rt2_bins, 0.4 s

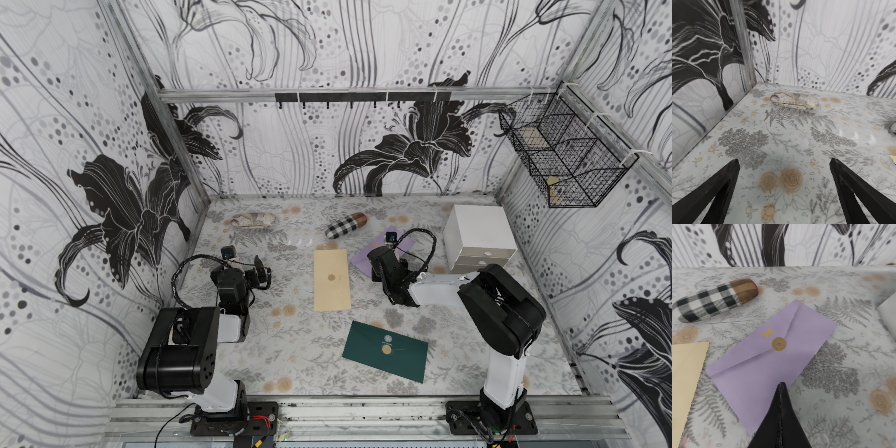R 409 -96 59, 80 -6 -59, -7 -100 1, 0. L 380 346 104, 93 20 -30, 22 -98 3, 92. Camera -131 52 892, 64 1 -77, 0 -100 -2

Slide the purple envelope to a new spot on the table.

0 138 145 122 129 128 131 255 128 128 128 128 128 128 0
